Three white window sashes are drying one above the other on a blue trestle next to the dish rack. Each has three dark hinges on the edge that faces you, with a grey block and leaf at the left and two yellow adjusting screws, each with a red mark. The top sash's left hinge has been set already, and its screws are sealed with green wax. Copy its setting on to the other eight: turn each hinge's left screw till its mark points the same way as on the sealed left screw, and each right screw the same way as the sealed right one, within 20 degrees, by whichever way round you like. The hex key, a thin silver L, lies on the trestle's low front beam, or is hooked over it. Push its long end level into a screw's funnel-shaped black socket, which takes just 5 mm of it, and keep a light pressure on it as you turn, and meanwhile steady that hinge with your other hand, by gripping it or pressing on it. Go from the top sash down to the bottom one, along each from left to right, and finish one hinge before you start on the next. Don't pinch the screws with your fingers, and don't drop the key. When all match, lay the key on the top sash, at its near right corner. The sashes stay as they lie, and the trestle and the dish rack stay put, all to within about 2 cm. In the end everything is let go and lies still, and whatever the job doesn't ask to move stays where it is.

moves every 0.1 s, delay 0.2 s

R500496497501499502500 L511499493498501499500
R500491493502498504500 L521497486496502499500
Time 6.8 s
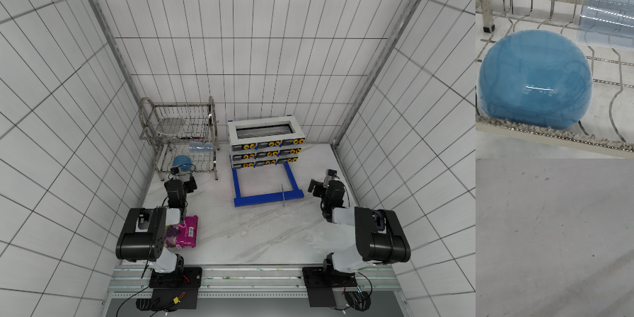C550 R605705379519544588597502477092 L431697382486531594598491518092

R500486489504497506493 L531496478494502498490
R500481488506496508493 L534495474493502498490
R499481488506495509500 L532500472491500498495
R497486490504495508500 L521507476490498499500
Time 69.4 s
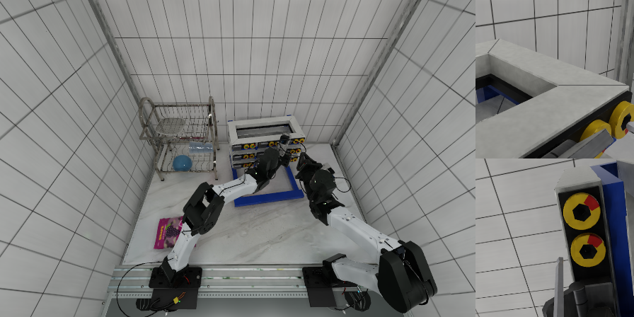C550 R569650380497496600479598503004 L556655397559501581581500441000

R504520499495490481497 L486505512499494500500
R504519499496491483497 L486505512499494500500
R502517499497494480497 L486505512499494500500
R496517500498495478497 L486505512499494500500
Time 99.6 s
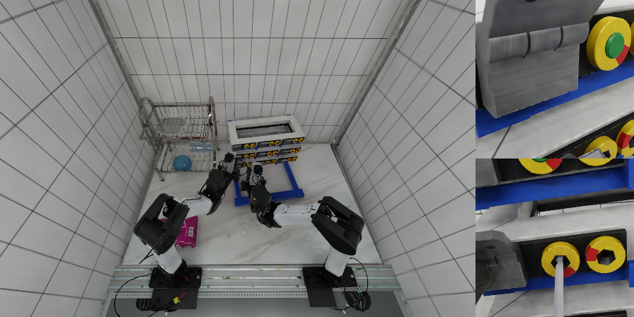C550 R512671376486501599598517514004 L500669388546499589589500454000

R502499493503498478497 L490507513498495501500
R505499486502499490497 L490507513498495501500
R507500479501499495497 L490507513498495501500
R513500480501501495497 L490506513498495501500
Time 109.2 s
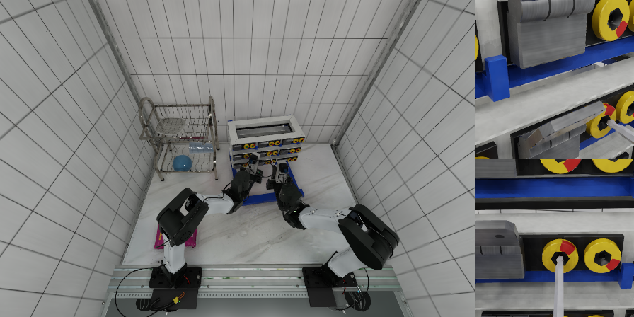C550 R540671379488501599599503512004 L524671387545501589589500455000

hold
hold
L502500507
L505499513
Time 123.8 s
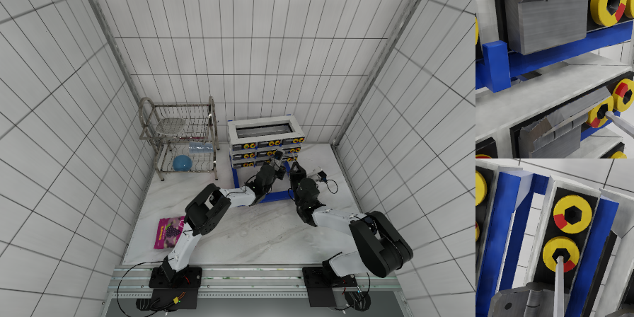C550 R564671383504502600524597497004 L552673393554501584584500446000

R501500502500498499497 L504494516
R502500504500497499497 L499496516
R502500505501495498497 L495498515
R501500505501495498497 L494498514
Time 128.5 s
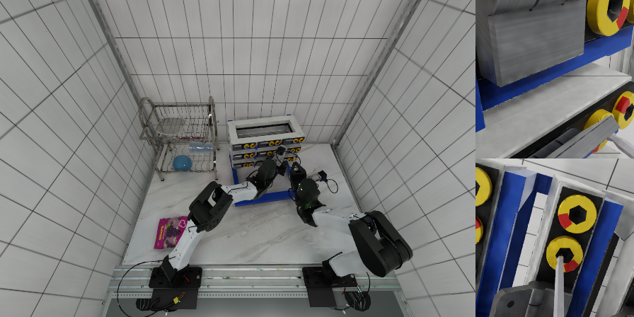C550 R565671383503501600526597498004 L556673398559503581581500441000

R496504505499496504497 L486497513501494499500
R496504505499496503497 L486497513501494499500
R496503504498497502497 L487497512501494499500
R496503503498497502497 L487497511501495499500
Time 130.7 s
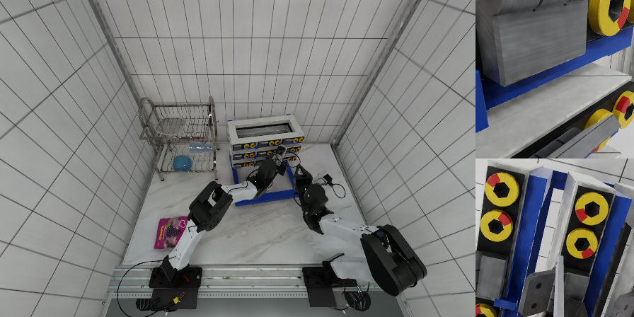C550 R566668376498497600520598503004 L556673398559502581581500441000

R501513491495501500497 L487497511501495499500
R501514492496500500497 L487497511501495499500
R500515493496500500497 L487497511501494499500
R500514493496500500497 L487498511501494499500
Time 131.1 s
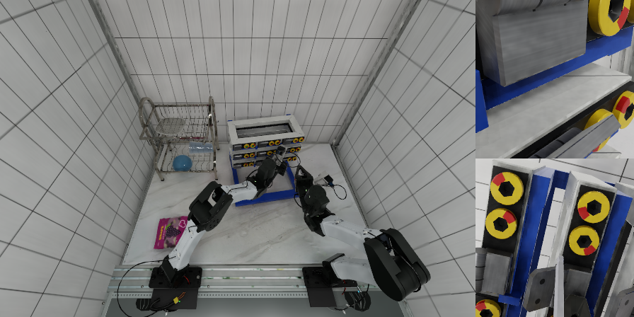C550 R567667375498498600520598503004 L556673398559502581581500441000

R500512494496500500497 L487497511501495499500
R500509495497501501497 L487497511501494499500
R501506496 L487497511501494499500
R501504498 L487497511501495499500
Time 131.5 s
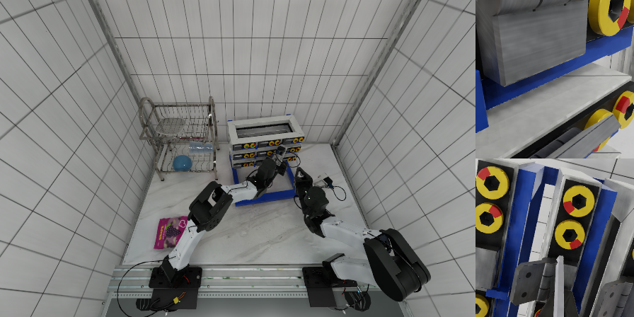C550 R567669374498500600521598501004 L556673398559502581581500441000

R501502499 L487497511501495499500
L487498511501494500500
L488497511501495499500
L487497511501495499500
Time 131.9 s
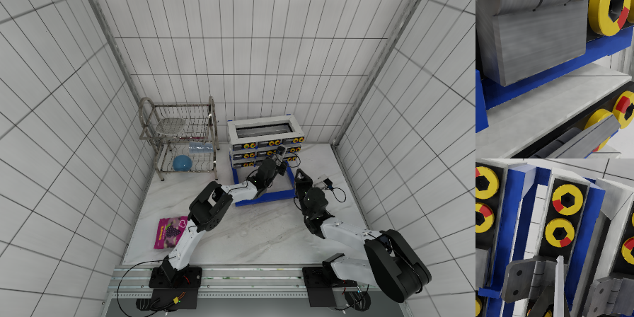C550 R567671373499501600520598499004 L556673398559502581581500441000

R498499513 L487497511501494499500
R497499523 L487497511501494499500
R496498531 L487497511501494499500
R496491531503499501497 L487498511501494499500
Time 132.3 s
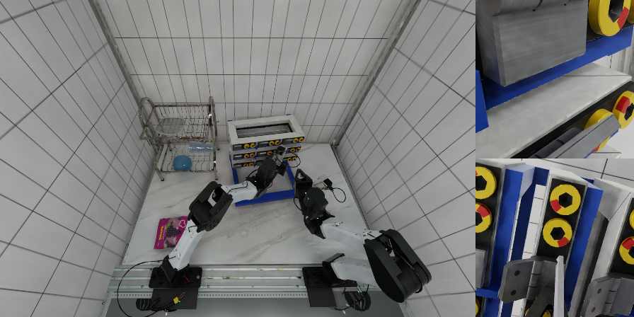C550 R566672374499503600520598497004 L556673398559502581581500441000

R497485525505499501497 L487497511501495499500
R497485512505501501497 L487497511501494499500
R497486502505503501497 L487497511501494499500
R499488499504504501497 L487497511501495499500
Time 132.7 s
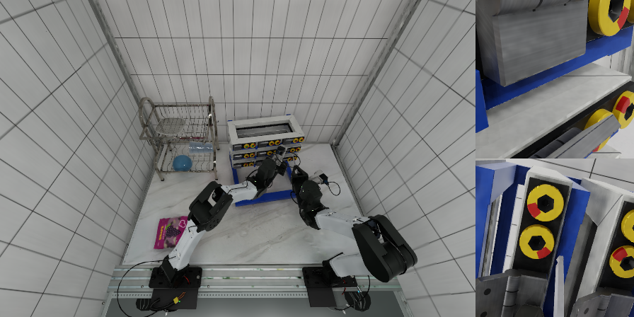C550 R566674381500506600521598494004 L556673398559502581581500441000

R498488500504506501497 L487497511501494499500
R499488502504508501497 L487497511501494499500
R500488505504506501497 L487497511501495499500
R502488509504503501497 L487497511501495499500
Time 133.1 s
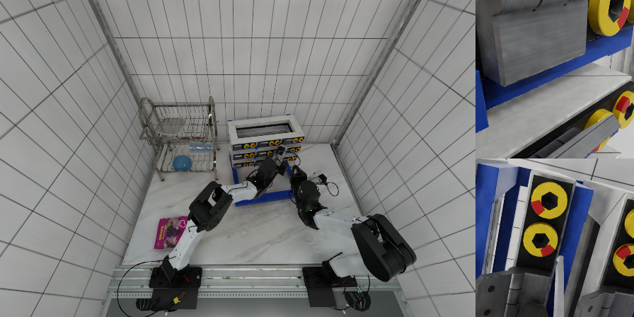C550 R564674380503505600521598494004 L556673398559502581581500441000

R503490511504501501497 L487498511501494499500
R502491512504499501497 L487497511501494499500
R501491512504498501497 L487497511501494499500
R501490512504498501497 L487497511501495499500
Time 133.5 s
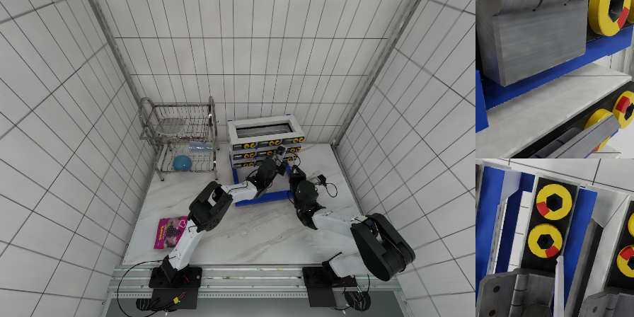C550 R564673381506505600521598494004 L556673398559502581581500441000

R499489511504498501497 L487497511501495499500
R498489510504498501497 L487497511501494499500
R499489509504499501497 L488497511501494499500
R499490508504499501497 L487497511501495499500
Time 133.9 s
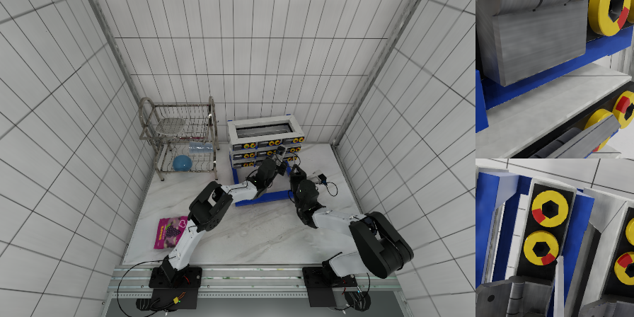C550 R565674382505505600521598494004 L556673398559502581581500441000

R500490508503499501497 L487497511501495499500
R500490508503499501497 L487497511501494499500
R499491506503499501497 L487497511501494499500
R499495504 L487497511501494499500
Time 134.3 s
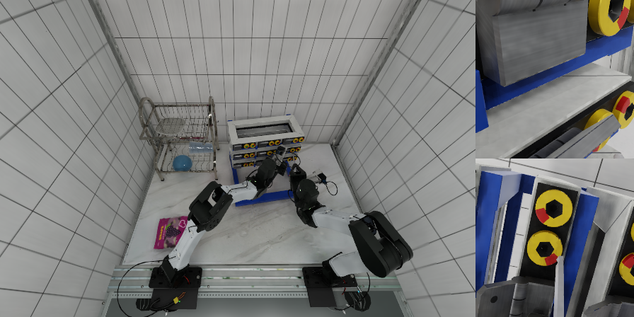C550 R565673382505504600521598495004 L556673398559502581581500441000

R499499501 L487497511501495499500
L487497511501495499500
L487497511501494499500
L488498511501494500500
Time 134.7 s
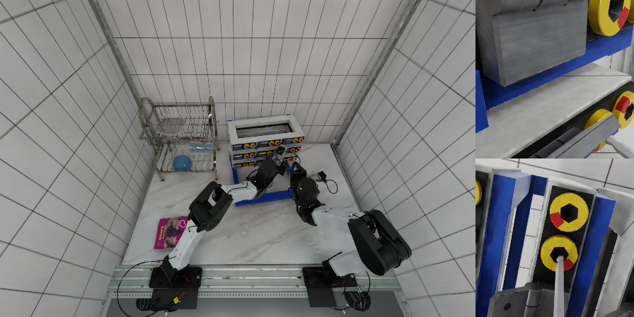C550 R565671384504502600520598498004 L556673398559502581581500441000

R501500503500498497497 L487497511501494499500
R500500506500495495497 L487497511501495499500
R500500507500496496497 L487497511501494499500
R497501506500496497497 L487497511501494499500
R497500503 L487497511501495499500
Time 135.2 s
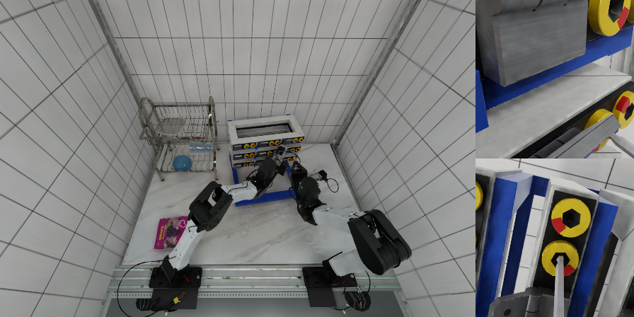C550 R565671385502501600522598498004 L556673398559502581581500441000

R498500502 L487497511501495499500
R498501502 L488497511501495499500
R498501502 L487497511501494499500
R498501502 L487497511501494499500
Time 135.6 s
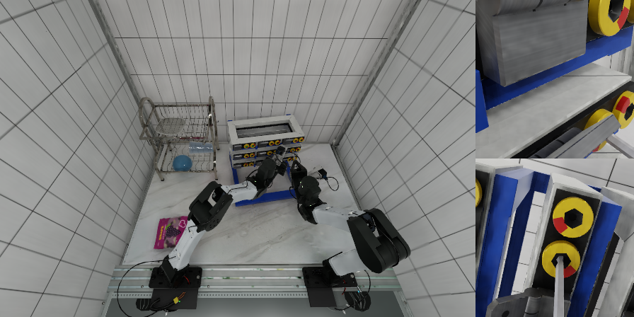C550 R565671386501501600523597499004 L556673398559502581581500441000

R498501502 L487497511501494499500
R498500502 L487497511501494499500
R498500502 L487497511501495499500
R498501502500499478497 L487497511501494499500
R498501502500499457497 L487497511501494499500
R499501502500499439497 L487497511501494499500
R499501502500499430497 L487497511501495499500
R499501501500499426497 L488497511501495499500
R499501501500499424497 L488497510501495499500
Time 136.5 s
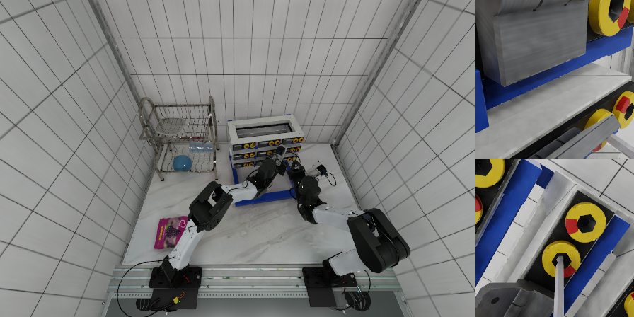C550 R565671386501501600558582498004 L556673398559502581581500441000

R499501501500498423497 L488497510501495499500
R499500501500498423497 L488498510501495500500
R499500501500498433497 L488498510501495499500
R499500501500498444497 L488497510501495499500
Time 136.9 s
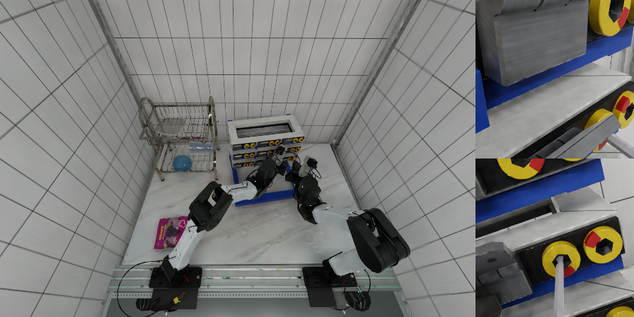C550 R565671386501502600597523498004 L556673398559502581581500441000

R499500496500498463497 L488497510501495499500
R500500491500498479497 L488497510501495499500
R503500484500497490497 L488497510501495499500
R507500477500496495497 L488498510501495499500
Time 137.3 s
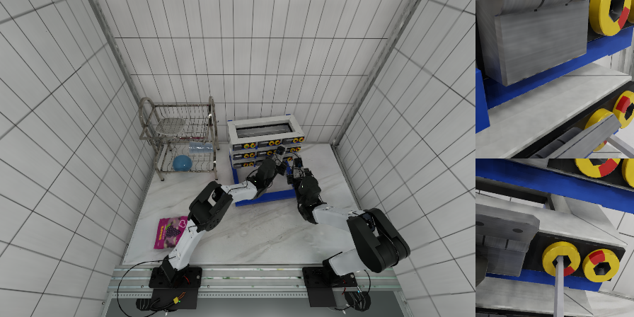C550 R566672386502502600597474499004 L556673398559502581581500441000

R516500478500493499497 L488498510501495499500
R522503484499492501497 L488497510501495499500
R517508490497492502497 L488498510501495499500
R510512494496490503497 L488497510501495499500
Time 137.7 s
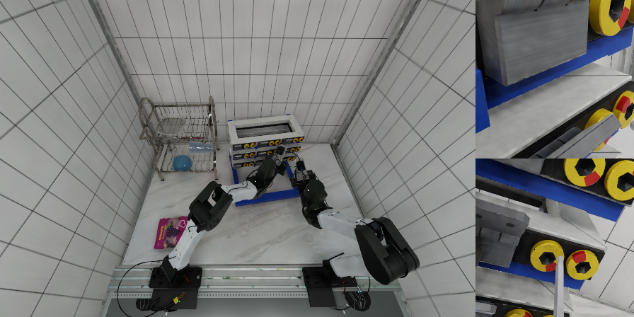C550 R570669381499498600594466501004 L556673398559502581581500441000

R505513496495489504497 L488497510501495499500
R504513496495490504497 L488498510501495499500
R501513497495493505497 L488498510501495499500
R495512498495494506497 L488497510501495499500
